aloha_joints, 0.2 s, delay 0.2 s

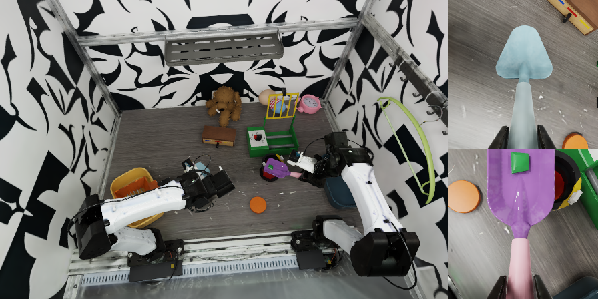R joints -5 56 51 -67 -22 -62, 196 -255 167, 29 35 -89, 86 -50 9, 23. L joints -70 73 58 -59 -33 -90, 183 107 169, 58 1 -81, 38 -89 26, 23. Camera -181 50 940, 56 -3 -83, -8 -100 -2
[-1.220, 1.280, 1.004, -1.030, -0.579, -1.579, 0.27, -0.080, 0.977, 0.884, -1.174, -0.385, -1.090, 0.27]

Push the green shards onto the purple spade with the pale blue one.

[-1.405, 1.465, 0.867, -0.989, -0.901, -1.754, 0.00, -0.346, 1.105, 0.911, -1.092, -0.503, -1.373, 0.00]
